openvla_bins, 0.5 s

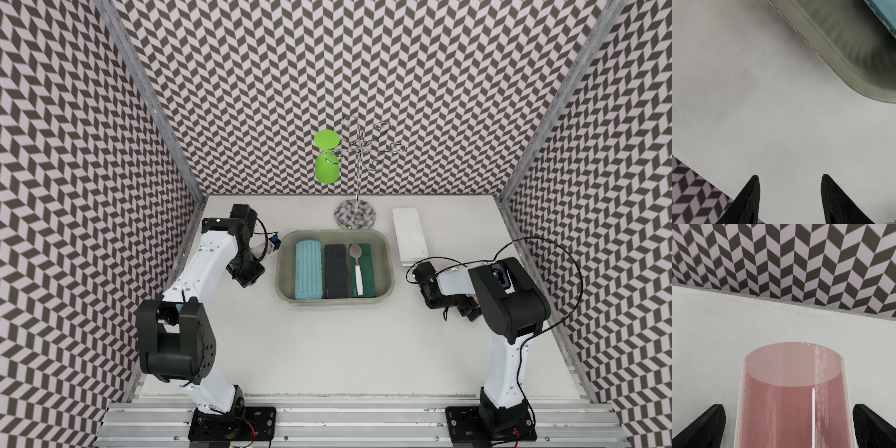R 433 206 947, 91 2 41, 27 73 -62, 87. L -243 145 876, -9 53 84, 71 63 -32, 42. Camera 897, 0 -63 -77

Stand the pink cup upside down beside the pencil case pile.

128 128 128 127 127 128 166 128 128 128 128 128 128 114
